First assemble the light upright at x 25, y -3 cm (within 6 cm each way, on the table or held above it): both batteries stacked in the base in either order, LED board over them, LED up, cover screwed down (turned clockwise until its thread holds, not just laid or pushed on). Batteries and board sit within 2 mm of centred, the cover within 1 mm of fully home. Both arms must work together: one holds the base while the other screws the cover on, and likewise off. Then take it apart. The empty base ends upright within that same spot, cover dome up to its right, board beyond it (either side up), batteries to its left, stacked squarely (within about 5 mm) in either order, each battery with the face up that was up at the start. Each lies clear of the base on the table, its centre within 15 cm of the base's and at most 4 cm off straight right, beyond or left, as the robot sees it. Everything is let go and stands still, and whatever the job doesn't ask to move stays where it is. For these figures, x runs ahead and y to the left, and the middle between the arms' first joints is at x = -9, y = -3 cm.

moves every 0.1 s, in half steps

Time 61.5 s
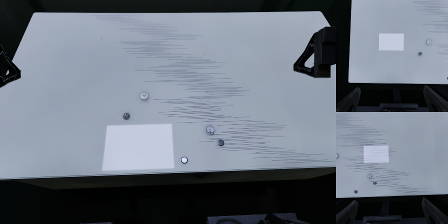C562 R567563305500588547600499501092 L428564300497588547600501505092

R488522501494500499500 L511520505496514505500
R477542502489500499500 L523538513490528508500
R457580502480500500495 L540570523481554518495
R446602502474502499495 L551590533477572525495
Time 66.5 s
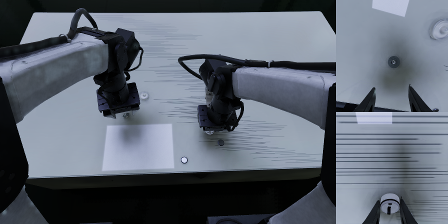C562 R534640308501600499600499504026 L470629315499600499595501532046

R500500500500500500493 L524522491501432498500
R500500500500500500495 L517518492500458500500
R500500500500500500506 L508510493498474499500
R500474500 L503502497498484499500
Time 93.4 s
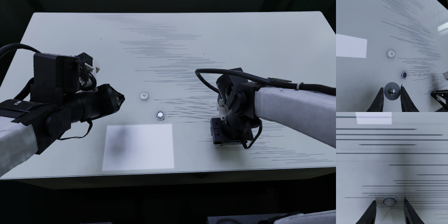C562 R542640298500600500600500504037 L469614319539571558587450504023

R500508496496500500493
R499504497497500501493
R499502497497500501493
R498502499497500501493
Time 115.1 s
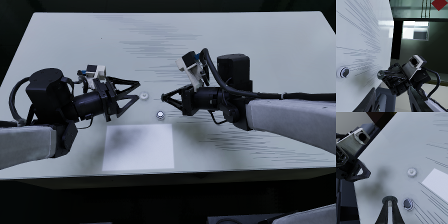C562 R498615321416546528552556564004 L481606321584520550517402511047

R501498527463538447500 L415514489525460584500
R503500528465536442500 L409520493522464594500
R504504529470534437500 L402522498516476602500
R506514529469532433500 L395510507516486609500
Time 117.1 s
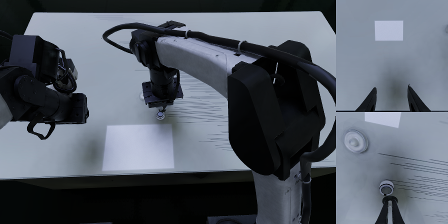C562 R497631322501600499598499521004 L442616309499594533600500503044

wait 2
R495512496
R490524493
R492530490
R494534489
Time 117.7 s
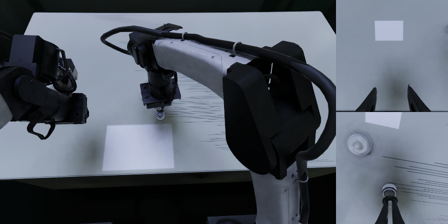C562 R496632322501600500598499522004 L442616309499594533600500503044

R503528484
R505522485
R506516487
R506514487
R505514489
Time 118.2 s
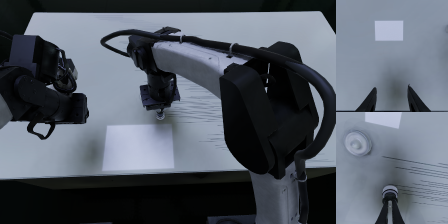C562 R496634321501600500598499522004 L442616309499594533600500503044

R505514489
R504512491
R502508492
R500504496
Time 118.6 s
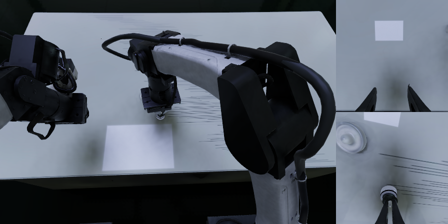C562 R496635320502600498598498522004 L442616309499594533600500503044

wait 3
R497498501
R497496501
R497496503
R497496503
R497496503
R497494503
R497494503
R497494503
R496494505
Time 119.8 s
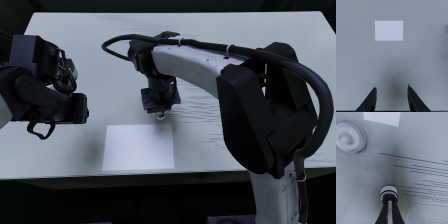C562 R496636320502600498598498521004 L442616309499594533600500503044

R496494505
R497496503
hold
hold
hold
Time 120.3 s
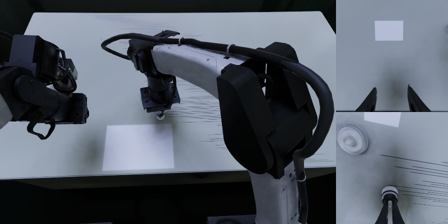C562 R496635321502600499598499521004 L442616309499594533600500503044

R499498502501500503520
R499498502501500503520
R501498498499500502512
hold
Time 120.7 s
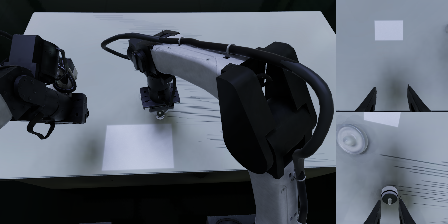C562 R496635321502600499598499521024 L442616309499594533600500503044

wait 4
R503488499
R503476499
R502444501
R498410508504500506500
R513396510514494537505 L524502505494490493500
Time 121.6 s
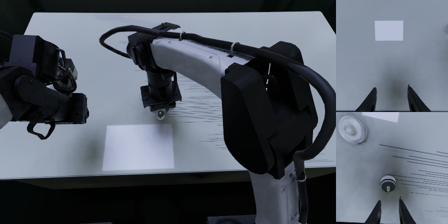C562 R497630319502600495598500522025 L442616309499594533600500504044

R530394503522490566505 L549506509490480489500
R555410486526480581508 L592512516481460480500
R563436474528470582506 L621516519474444475500
R555470462534458578508 L639516525472428476500
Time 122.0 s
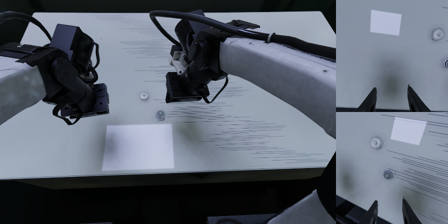C562 R506617320462591514590533529035 L457618313502597522598493519044

R547484456542452575505 L643516525470416479500
R541474455556450570507 L646516524471410487500
R535458457568448567505 L646516524470408493500
R525446461580446559505 L634536520475414497500
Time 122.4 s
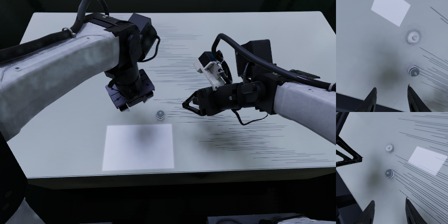C562 R516615317430565529568547557043 L482620319501600508583495555044

R518444462587446554500 L621554519479422501500
R506450463592448545500 L578566503484444501500
R502454463594450539500 L544566496490464502500
R496464465581456531500 L516540490494480499500
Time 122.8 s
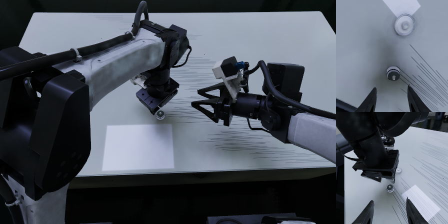C562 R519606317412529537543517589045 L495630321500600501567500574044

R495480464561464522500 L506520492496488500500
R495498469529476513500 L502514486495494502500
R498506475507486508500 L500514485495498502500
R503506484500492504500 L500514485
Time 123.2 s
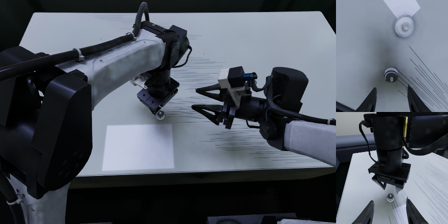C562 R518604314406516531531501595045 L495630322500600501564499577044

R505508489 L500514485495500502500
R506510492 L500514485
R505510494 L500512487
R503510495 L500508491
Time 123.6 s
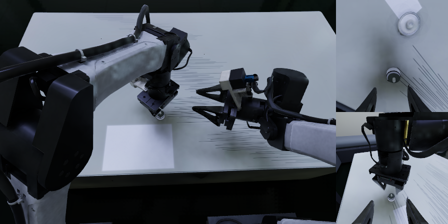C562 R518604313406515530530501595045 L495631321499600500564501577044

R502506496 L500506496
hold
hold
hold
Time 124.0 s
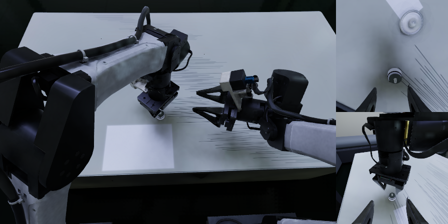C562 R518605313406515529530502595045 L495632320499600499564501577044

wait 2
L504510502
L507520503
L506528501
L503530499
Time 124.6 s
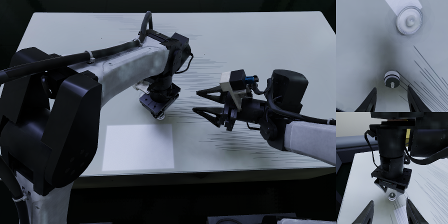C562 R518605313406515529530502595045 L496635321499600499564501577044

L501526498
L500522500
L499512497
L498506499
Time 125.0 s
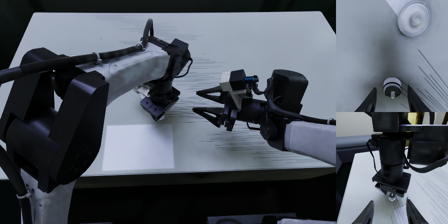C562 R518605313406515529530502595045 L496639320499600499564501577044

hold
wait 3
L500498500500500500495
L500498500500500500495
L500498500500500500493
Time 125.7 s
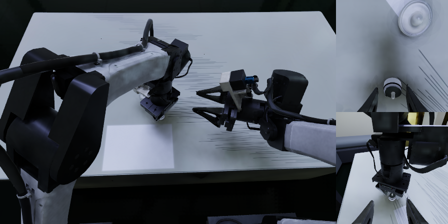C562 R518605313406515529530502595045 L496639320499600499564501577038

L500500500500500500493
L500498500500500500493
L500498500500500500493
L500498500500500500493
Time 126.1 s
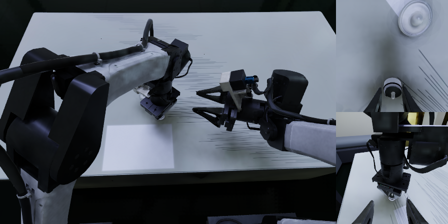C562 R518605313406515529530502595045 L496639320499600499564501577027

L500498500500500500493
L500498500500500500493
L500498500500500500493
L502498501500500500495
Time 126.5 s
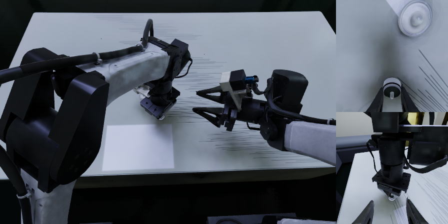C562 R518605313406515529530502595045 L496639320499600499564501577024

L501498503500500500495
L501478503501498498506
L503458503
L502424505503492499500
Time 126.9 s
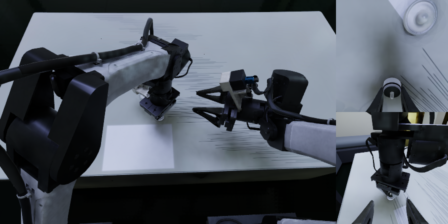C562 R518605313406515529530502595045 L495637319498600496564504577024

L506396511506486496500
R485502504502500505500 L506374516509474495500
R470504508502500510500 L504362515511464494500
R448512513492500516500 L503360517514458493500
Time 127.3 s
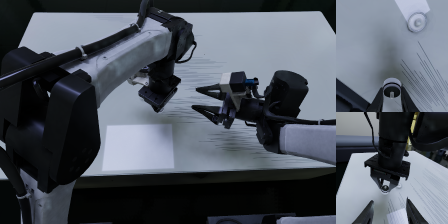C562 R517604315405509531530491595045 L495622319496600493554508584024

R429518515484500521500 L501364516514454493500
R433520515477502520500 L500386513514460493500
R449520516472506518500 L501410512514466493500
R471508515477508511500 L499444506509478495500
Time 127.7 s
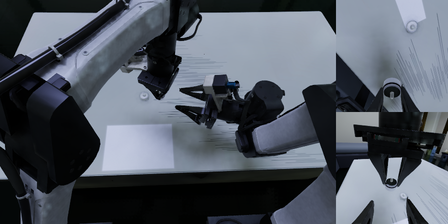C562 R507607316404502528528496596045 L496608320498600497538504592024

R483502512483506508500 L497464505506486496500
R491496509491506505500 L497476503506492496500
R490496507 L497480503503496497500
R490496507 L495480502
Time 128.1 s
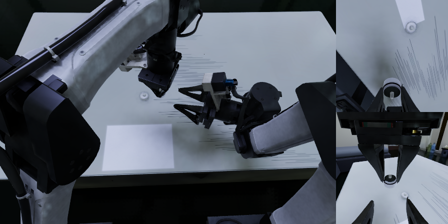C562 R507607317405501530530502595045 L496606320499600498535503594024

R489496504 L497480503
R492496503 L497484503
R496496505 L497486503
R498496504 L495488502
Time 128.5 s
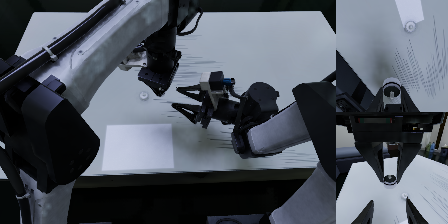C562 R506607317405501531531503595045 L496605320499600498535502594024

L495488502
L497488501
L498490499
L500492500
